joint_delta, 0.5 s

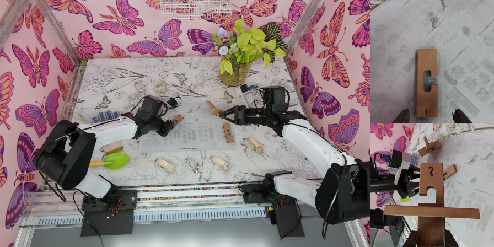R joints 7 65 38 -20 -51 18, 259 -140 169, 32 83 -45, 34 -55 -76, 27. L joints -34 89 43 -6 8 8, 299 76 54, 42 -45 -79, -71 -70 3, 45. Camera -130 30 825, 48 -3 -88, -4 -100 1

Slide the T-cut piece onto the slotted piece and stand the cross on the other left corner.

R486442410657450743488 L498498495513480500501
